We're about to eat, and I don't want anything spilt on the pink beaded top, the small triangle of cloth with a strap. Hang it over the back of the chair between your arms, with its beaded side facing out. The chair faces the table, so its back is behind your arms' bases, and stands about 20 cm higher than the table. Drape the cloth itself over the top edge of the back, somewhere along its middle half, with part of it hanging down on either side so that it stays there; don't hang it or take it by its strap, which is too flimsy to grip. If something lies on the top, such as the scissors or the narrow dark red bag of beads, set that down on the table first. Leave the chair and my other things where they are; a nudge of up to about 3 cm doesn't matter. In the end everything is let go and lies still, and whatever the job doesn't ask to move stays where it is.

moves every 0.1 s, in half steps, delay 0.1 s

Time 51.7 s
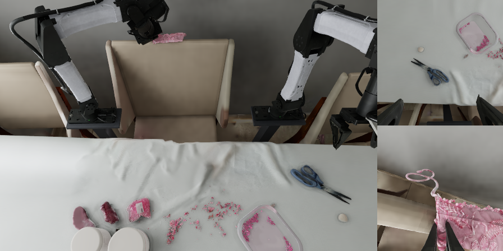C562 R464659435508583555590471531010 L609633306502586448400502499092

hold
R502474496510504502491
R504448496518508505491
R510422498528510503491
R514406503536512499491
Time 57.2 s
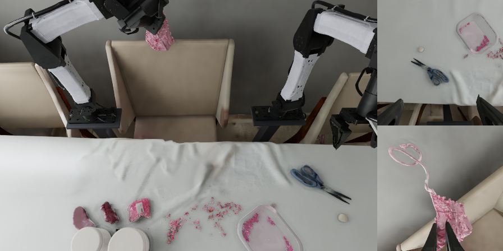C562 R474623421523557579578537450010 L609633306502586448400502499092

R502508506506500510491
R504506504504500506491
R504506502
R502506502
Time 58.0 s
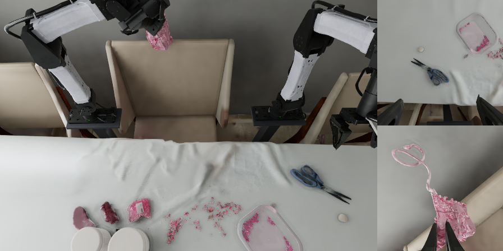C562 R474624422521556580576542451010 L609633306502586448400502499092

hold
hold
hold
hold
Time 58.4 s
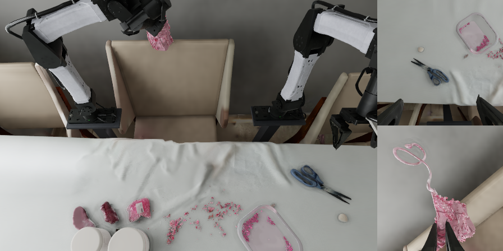C562 R475625422521556580576542451010 L609633306502586448400502499092

hold
R504498504494494488491
R508496506489488478491
R512494510481480463491
R516488511478478453491
R511484514476474447491
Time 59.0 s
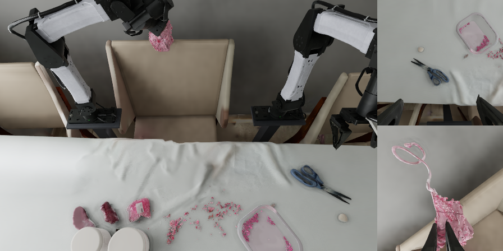C562 R477625422521558579583531454010 L609633306502586448400502499092

R511484514474472445491
R514486513474472445491
R516488513472472445491
R517486515474474443491
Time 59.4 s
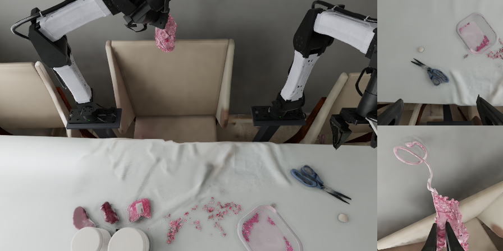C562 R479625425525561575593506464010 L609633306502586448400502499092

R519484519478476441491
R521484521482478441491
R517490521486478443491
R509498520486480447491
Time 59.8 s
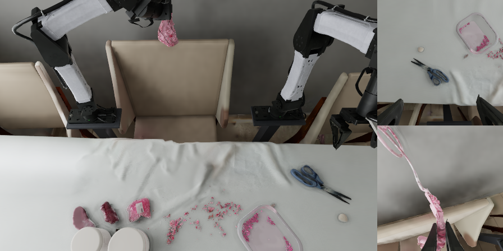C562 R484623429533558575594476476010 L609633306502586448400502499092

R503494520488480447491
R497490518490480448491
R495490516490482448491
R492498512490486458491
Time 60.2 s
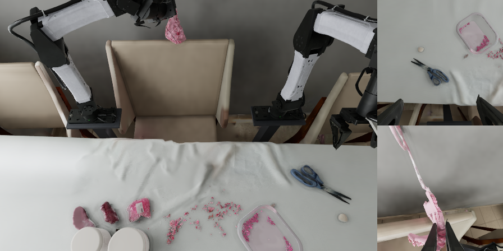C562 R488624432540551577587452487010 L609633306502586448400502499092

R490506510491490468491
R486516499495494478491
R484520493499498484491
R483512479502500488491
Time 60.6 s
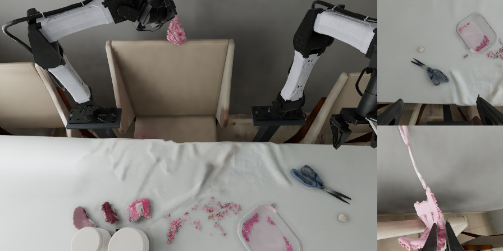C562 R488628434542547577581442492010 L609633306502586448400502499092

R483502469506500492491
R484498461508500494491
R486498459508500494491
R485494475506498494491
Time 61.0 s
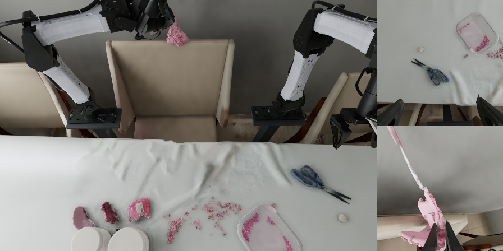C562 R487631428544544579580441488010 L609633306502586448400502499092

R484488489504498494491
R486486499502498494491
R488486498502498494491
R488486498
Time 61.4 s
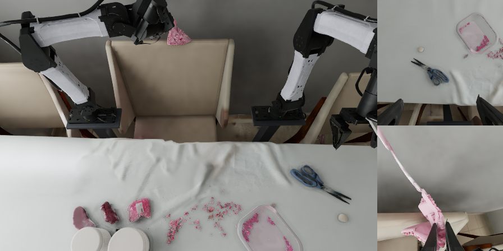C562 R486631427543542580580441488010 L609633306502586448400502499092

R488486498
R492488498
R496492498
hold
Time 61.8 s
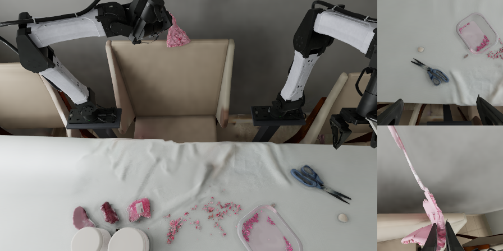C562 R485629427544540580578439488010 L609633306502586448400502499092

hold
hold
hold
hold
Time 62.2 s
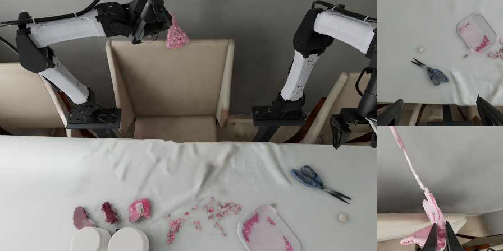C562 R485629427544540580578439488010 L609633306502586448400502499092

hold
hold
hold
hold
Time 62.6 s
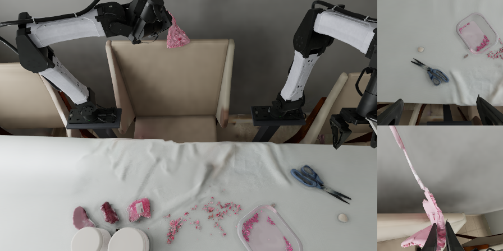C562 R485629427544540580578439488010 L609633306502586448400502499092

R478512499496496506491
R458524500494492512491
R442532502491486516491
R438534506489484514491
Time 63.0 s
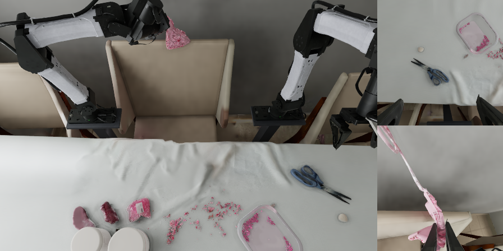C562 R480633426539546580583444492010 L609633306502586448400502499092

R439540514485480515491
R437548520483478515491
R445554526477478515491
R453560528471480515491
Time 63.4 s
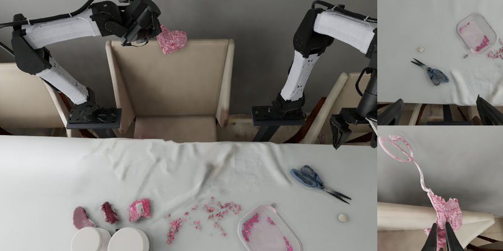C562 R469640428525556579589454505010 L609633306502586448400502499092

R465566527467484513491
R481566525468488511491
R491560522468494509491
R495556520468496507491
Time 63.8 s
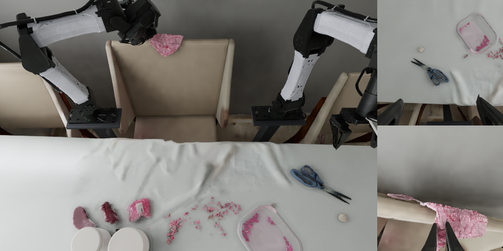C562 R461651432512570571592465519010 L609633306502586448400502499092

R499550518468498505491
R503546518470500503491
R510526512480502501491
R512510506488504500491
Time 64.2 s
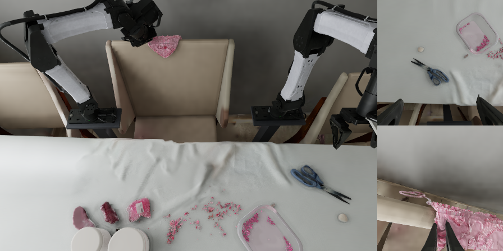C562 R460658434508579561592470526010 L609633306502586448400502499092

R510506504492504500491
R510504504492502500491
R510504504492502500491
R510504504492502502491
